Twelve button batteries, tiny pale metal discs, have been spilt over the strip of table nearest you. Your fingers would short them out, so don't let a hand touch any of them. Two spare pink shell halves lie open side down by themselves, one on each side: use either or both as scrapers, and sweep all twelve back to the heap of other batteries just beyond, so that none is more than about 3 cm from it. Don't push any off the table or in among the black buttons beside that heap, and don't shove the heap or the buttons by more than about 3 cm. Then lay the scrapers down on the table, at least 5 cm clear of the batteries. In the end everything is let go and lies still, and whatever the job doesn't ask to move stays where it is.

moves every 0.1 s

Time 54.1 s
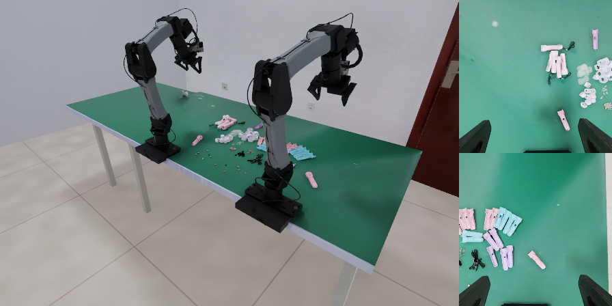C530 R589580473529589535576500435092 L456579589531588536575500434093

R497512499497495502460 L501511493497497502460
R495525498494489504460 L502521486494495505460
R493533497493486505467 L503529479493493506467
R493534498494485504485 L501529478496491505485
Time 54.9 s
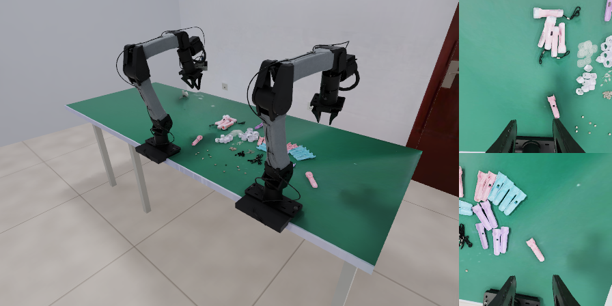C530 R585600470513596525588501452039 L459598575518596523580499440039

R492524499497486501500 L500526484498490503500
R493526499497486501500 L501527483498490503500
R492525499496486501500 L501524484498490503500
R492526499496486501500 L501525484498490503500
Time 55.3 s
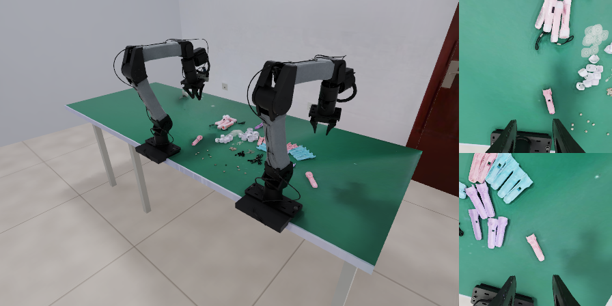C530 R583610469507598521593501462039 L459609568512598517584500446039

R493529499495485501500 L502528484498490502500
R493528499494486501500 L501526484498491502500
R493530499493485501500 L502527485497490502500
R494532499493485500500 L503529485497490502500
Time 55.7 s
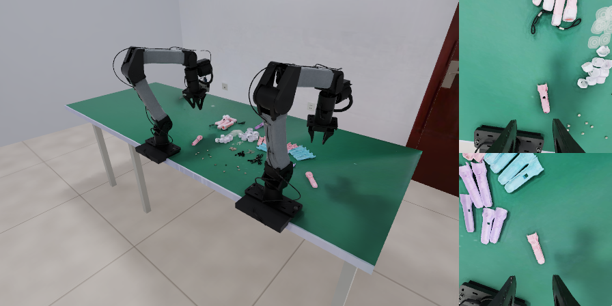C530 R581620468503599516596502474039 L460619561507599512587500452039

R495530498493486500500 L502528486497491502500
R495531497492486500500 L502532487496491503500
R496532498492485500500 L503535488495491503500
R495530498492486500500 L502534487494492503500
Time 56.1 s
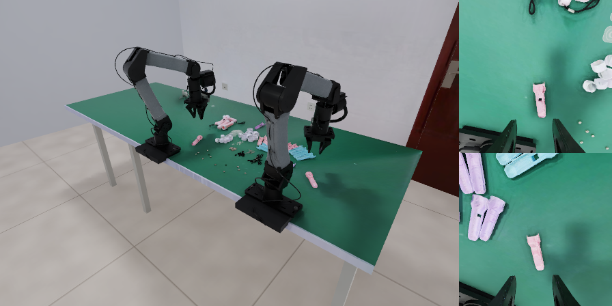C530 R579630468499600509599502486039 L460630557502600508591502458039

R496529497492486500500 L502530489493493502500
R498526498493487499500 L503526492493493501500
R498524498493488499500 L503523494494494501500
R498520498494489499500 L502519495495495501500
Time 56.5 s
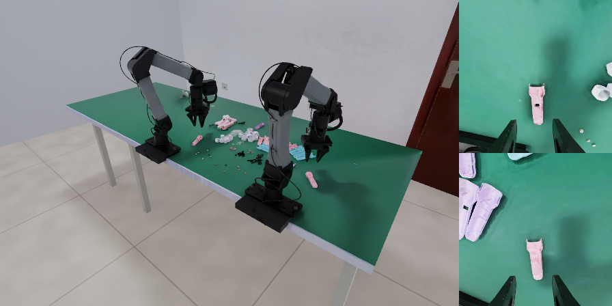C530 R579639467499600502600502497039 L461639555499600502593502464039

R499512499496492499500 L502511497496497500500
R499510499497495499500 L502509498
R500510500499496499500 L502509499
R499511500499497500500 L501511500
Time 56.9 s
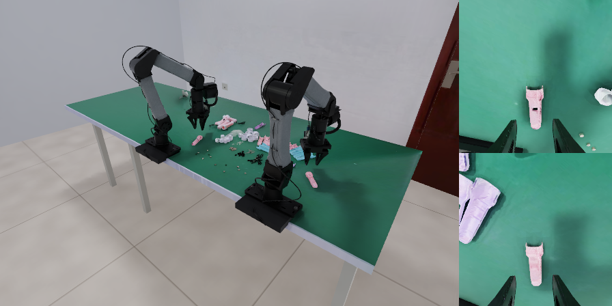C530 R578642467499600500600501500039 L461642554499600499594501465039

R498511500499497500500 L500510500
R499510500 L501510500
R498510500 L501510500
R499508500 L501508500
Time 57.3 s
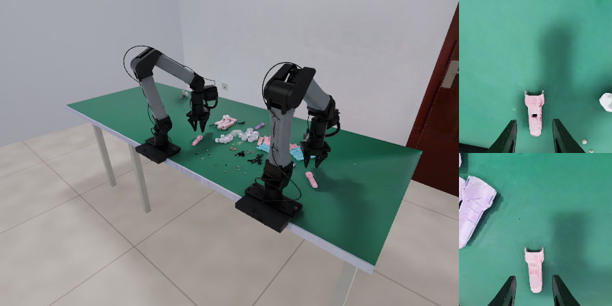C530 R578645467499600500600501500039 L461645554498600499594501465039

R498505500 L500505500
R499503501 L501502501
R499502501
R499502501
R499502501
R499502501
R499502501
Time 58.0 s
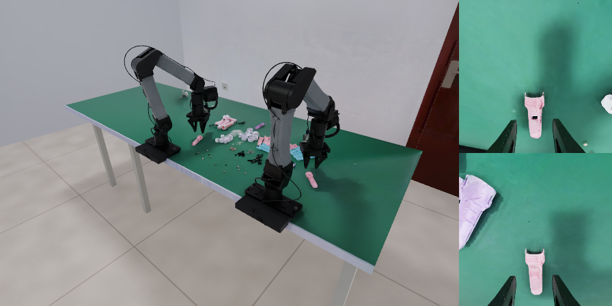C530 R578646467499600500600501501039 L461646554499600499594501466039

hold
hold
hold
hold
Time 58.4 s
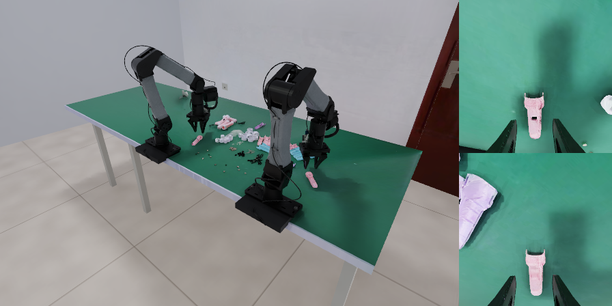C530 R578646467499600499600501502039 L461646554499600499594501466039

hold
R500505500 L500505500
R501509500 L500509501
R500511500499499501500 L499511501
R500510499 L499510501
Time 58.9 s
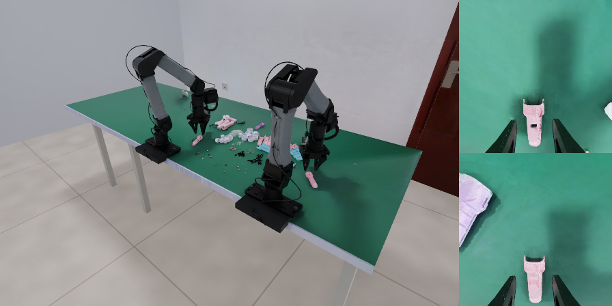C530 R578649467499600499600501503039 L461649554499600499594500466039

R500507499 L499507501
R500506499 L500506501
R501507500 L500507500
R500506500 L500506500
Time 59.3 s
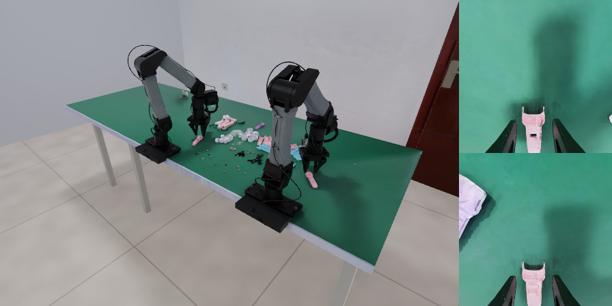C530 R578651468499600499600501504039 L461652555499600499594500467039

R500506499 L499506499
R500506499 L500506500
R500504499 L499504500
R500502499 L499502499
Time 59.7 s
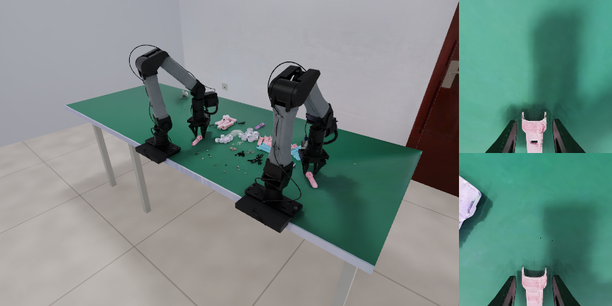C530 R578653467498600499600502504039 L461653555499600499594501467039

hold
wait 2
L500500500500500500492
L500500500501500500492
L500499500501500500495
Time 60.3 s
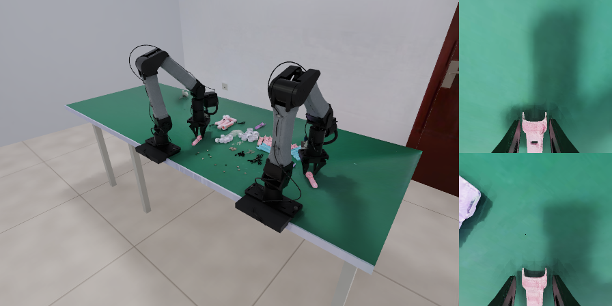C530 R578653467498600499600502504039 L461654555499600499594501467032

hold
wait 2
L501499501501500500492
L501499501500500500492
hold
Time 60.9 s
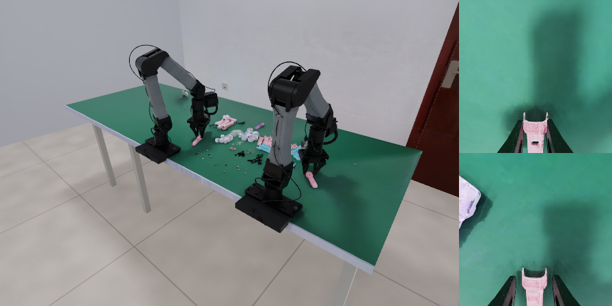C530 R578653467498600499600502504039 L461654555499600499594501467025

hold
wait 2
L501499500501500500492
L501499500501500500492
L501499501500500500492
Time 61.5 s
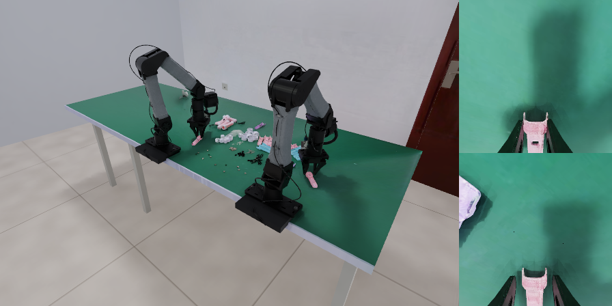C530 R578653467498600499600502504039 L461654555499600499594501467024

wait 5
L501498501
L501498501
L506486504502500497490
L510473506504500495490
L514462503504503494490
L516455500504505494490
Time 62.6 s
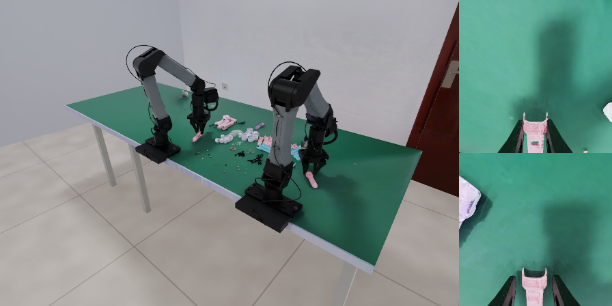C530 R578653467498600499600502504039 L462647554499600499594500466024

L521466487503507496490
L527478477502507498490
L526487473501504499490
L526492473500502500490
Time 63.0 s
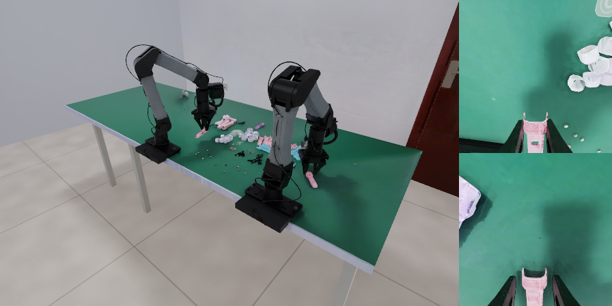C530 R578653467498600499600502504039 L470640546501600500590499455024

L527496473500501499490
L530497471501501498490
L521497481
L523496480501499498490
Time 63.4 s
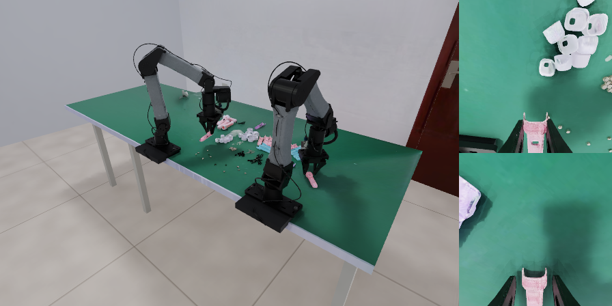C530 R578653467498600499600502504039 L476640537499600499587501451024

L527496476501500498490
L531497470500502497490
L530498469500502498490
L530497468500502498490
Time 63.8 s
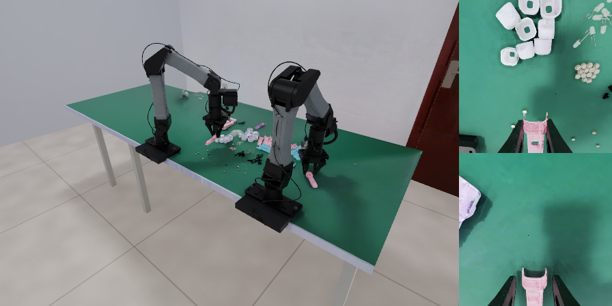C530 R578653467498600499600502504039 L484640527499600500585501447024

L529497469500502499490
L528497469500502499490
L529497468500502499490
L528498468500502499490
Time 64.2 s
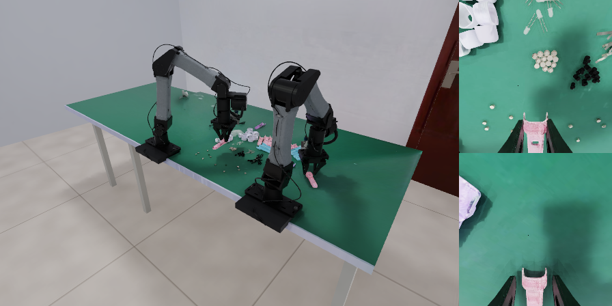C530 R578653467498600499600502504039 L494640516500600499582500442024

L527498467500502499490
L527498467500503499490
L527498468500503499490
L527498468500503500490
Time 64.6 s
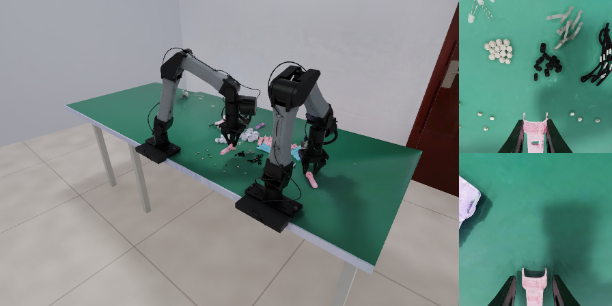C530 R578653467498600499600502504039 L503640505500600499579500438024

L527499467501504500490
L527499468500504499490
L526499467500504499490
L527499468500504499490
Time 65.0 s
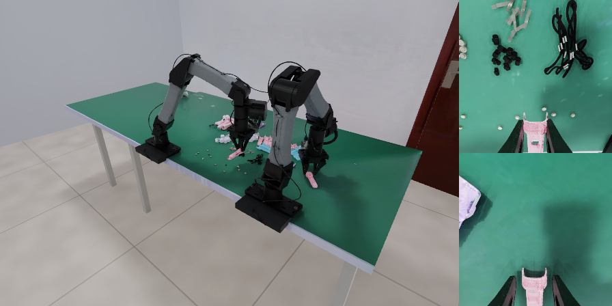C530 R578653467498600499600502504039 L512640494500600499575500434024

L527499468500504499490
L526500467501504500490
L525501468501504500490
L525501470500504499490
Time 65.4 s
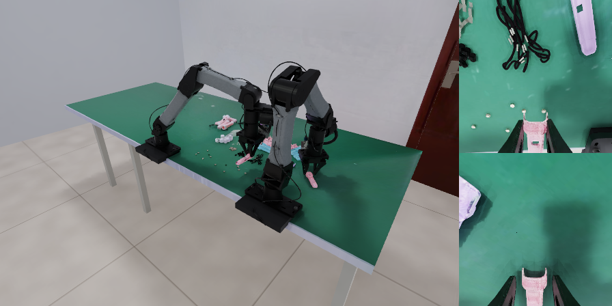C530 R578653467498600499600502504039 L520641483499600500571500430024

L517501479500503499490
L514503483500503499490
L512503485500504499490
L512505485500505499490
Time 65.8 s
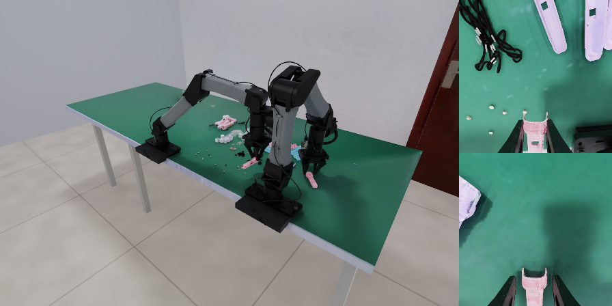C530 R578653467498600499600502504039 L526641477501600499569499428024

L507505489501504500490
L504507493501503500490
L501508496
L501509497501502501490
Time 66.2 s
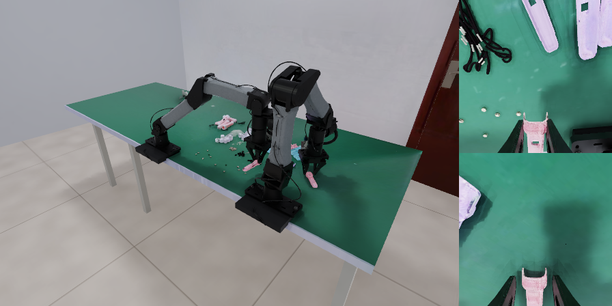C530 R578653467498600499600502504039 L527643475500600499568499427024

L499512498
L500514497
L499513497
L498512497
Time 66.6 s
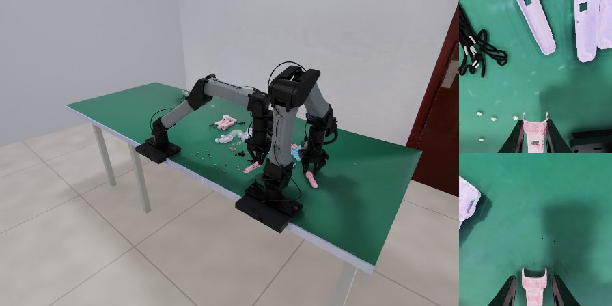C530 R578653467498600499600502504039 L527644475501600499568499426024

L496512499502502502490
L496511499502502503490
L496510500502502502490
L498509499
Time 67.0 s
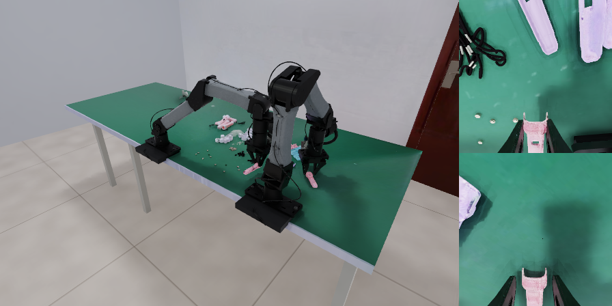C530 R578653467498600499600502504039 L527646475500600500568500426024

L498505499
L497505499
L497505500
L497505500
L497505500
L497505500
L497505500
L497505500
L497505500
L497505500
L497505500
L497505500
L497505500
L497505500
L498504500
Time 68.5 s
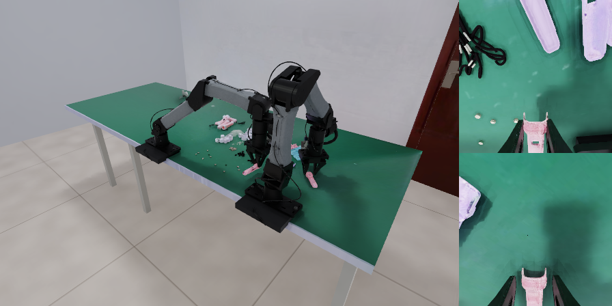C530 R578653467498600499600502504039 L527647475499600500567501426024

L499502500
L500502501
hold
L500502501
L500502501
L500502501
L506504498500500499490
L513508495500500498490
L515513495
L512515496
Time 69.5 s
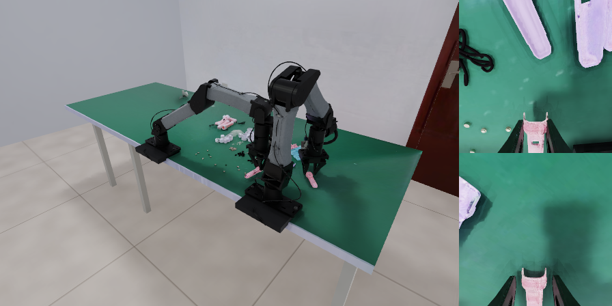C530 R578653467498600499600502504039 L529650473499600500567501425024

L504514500501500500490
L501513501
L498504507
L493493513501499499490
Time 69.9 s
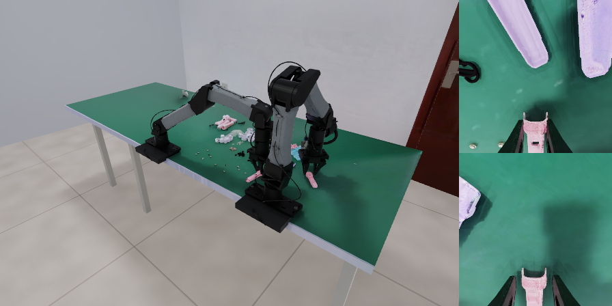C530 R578653467498600499600502504039 L530654473501600499566499425024

L489492518
L486492522503499501490
L487494525503499501490
L488494527503498500490
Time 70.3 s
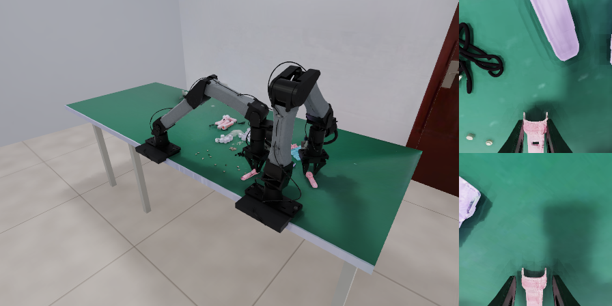C530 R578653467498600499600502504039 L525654476500600500566500425024

L489493527503498499490
L489495527503498499490
L489495525503499499490
L488495525503499499490
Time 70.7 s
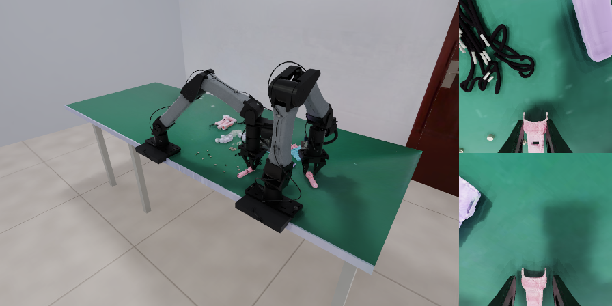C530 R578653467498600499600502504039 L521654481501600500566499425024

L488497526503499500490
L488496526503499500490
L488495525503499500490
L488497526503499499490
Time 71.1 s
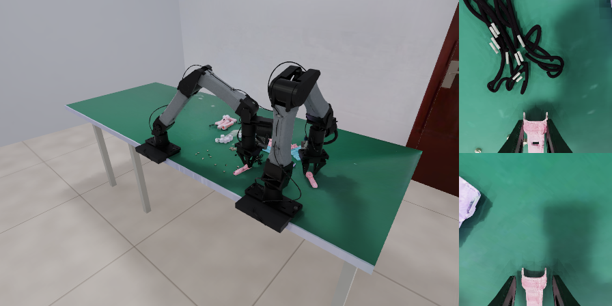C530 R578653467498600499600502504039 L517654486501600500566499425024

L488496525503499499490
L487495525504499500490
L487497525504499500490
L488497524503500499490
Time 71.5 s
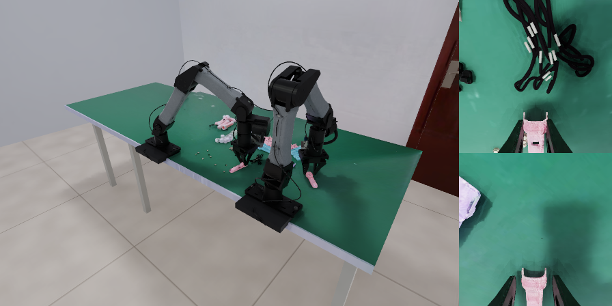C530 R578653467498600499600502504039 L514654490501600500566499425024

L488496525503500499490
L487496525504501500490
L487495525504501499490
L488494524503501499490
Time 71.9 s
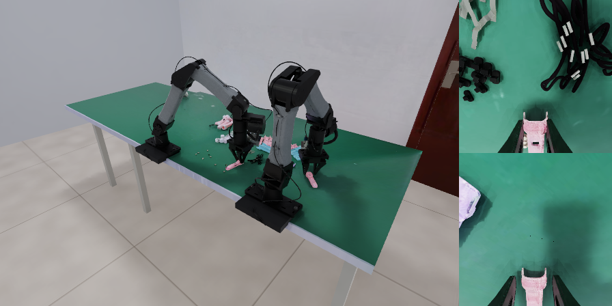C530 R578653467498600499600502504039 L509654495501600501565500424024

L488496524503501499490
L490498523503501498490
L489497523503501499490
L487497525504502500490
